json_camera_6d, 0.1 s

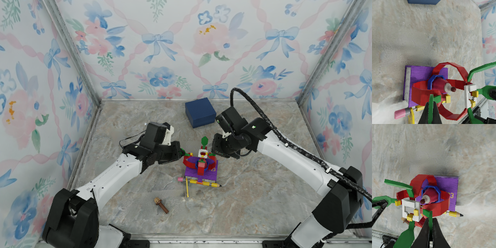R 113 105 806, -33 35 88, 92 34 21, 3. L -15 114 839, 61 12 78, 77 -32 -55, 3. Camera 881, 0 -62 -78
{"right": {"position": [0.113, 0.105, 0.806], "rotation": [0.224, -0.873, 0.434, 0.917, 0.339, 0.209], "gripper": 0.003}, "left": {"position": [-0.015, 0.114, 0.839], "rotation": [-0.184, -0.941, 0.283, 0.771, -0.317, -0.553], "gripper": 0.003}}

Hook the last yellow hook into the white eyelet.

{"right": {"position": [0.113, 0.105, 0.806], "rotation": [0.221, -0.874, 0.433, 0.918, 0.337, 0.210], "gripper": 0.000}, "left": {"position": [-0.008, 0.109, 0.831], "rotation": [-0.145, -0.959, 0.245, 0.828, -0.253, -0.500], "gripper": 0.000}}
